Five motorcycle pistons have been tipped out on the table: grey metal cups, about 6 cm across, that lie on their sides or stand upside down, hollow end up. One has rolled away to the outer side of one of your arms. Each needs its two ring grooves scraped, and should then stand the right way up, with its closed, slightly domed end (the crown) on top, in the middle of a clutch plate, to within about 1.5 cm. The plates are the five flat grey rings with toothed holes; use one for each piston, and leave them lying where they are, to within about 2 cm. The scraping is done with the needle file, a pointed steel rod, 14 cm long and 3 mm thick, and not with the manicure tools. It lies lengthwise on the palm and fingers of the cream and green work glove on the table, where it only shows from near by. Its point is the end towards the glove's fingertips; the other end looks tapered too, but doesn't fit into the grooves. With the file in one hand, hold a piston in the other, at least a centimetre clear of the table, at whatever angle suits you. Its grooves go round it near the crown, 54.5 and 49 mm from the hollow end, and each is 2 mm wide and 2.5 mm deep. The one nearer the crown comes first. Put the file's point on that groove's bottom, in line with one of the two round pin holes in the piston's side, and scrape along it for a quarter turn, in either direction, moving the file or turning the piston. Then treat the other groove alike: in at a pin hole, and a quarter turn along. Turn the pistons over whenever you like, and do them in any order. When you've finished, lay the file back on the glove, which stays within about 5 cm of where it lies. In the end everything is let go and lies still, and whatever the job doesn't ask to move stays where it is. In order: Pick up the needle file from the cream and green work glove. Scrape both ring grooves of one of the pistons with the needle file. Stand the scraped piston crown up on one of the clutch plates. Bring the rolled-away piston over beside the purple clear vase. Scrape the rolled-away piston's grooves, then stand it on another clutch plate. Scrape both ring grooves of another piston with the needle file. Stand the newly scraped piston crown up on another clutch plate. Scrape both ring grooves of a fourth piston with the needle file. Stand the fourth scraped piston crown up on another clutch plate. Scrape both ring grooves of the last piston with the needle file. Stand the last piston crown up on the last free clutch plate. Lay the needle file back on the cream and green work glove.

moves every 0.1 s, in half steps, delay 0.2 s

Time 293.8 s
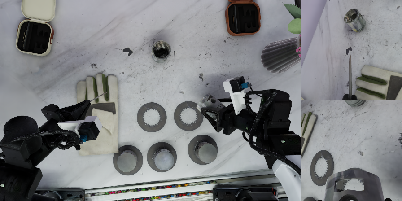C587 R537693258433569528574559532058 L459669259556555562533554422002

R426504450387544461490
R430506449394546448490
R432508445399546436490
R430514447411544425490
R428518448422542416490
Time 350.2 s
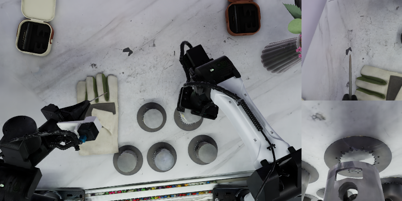C587 R530701253490593464597501477059 L459669259556555562533554422002

R500498496
hold
hold
hold
hold
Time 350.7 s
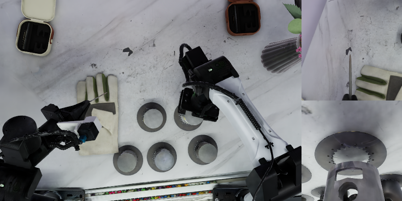C587 R531701251492592462597499478059 L459669259556555562533554422002

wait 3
R494514502504500502490
R488528501506502502490
R490536499504502502490
R492536501
R496526506502502502490
R498522504
R498516502
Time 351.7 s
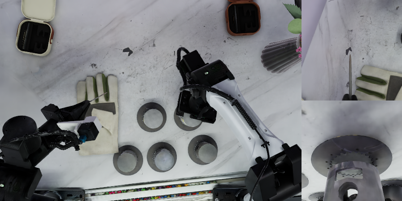C587 R530705250493592462598499478059 L459669259556555562533554422002

R498510502
R498508502502502502528
R498506504502502502528
R498506504502502502524
R498506504
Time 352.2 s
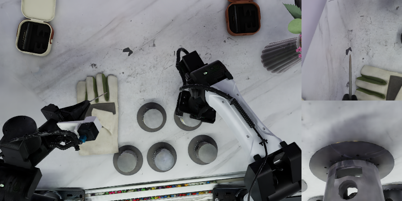C587 R530706250493592461598498478085 L459669259556555562533554422002

R498506504
R498506504
R498504504
hold
hold
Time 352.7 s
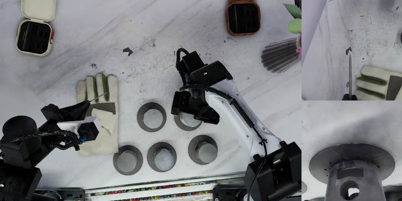C587 R530707250492592462597499478085 L459669259556555562533554422002

hold
hold
hold
R505488490494500498500 L489510515491470491499
R509474483490498495500 L478518528483442483499
R509436489494496498500 L477534532478418468499
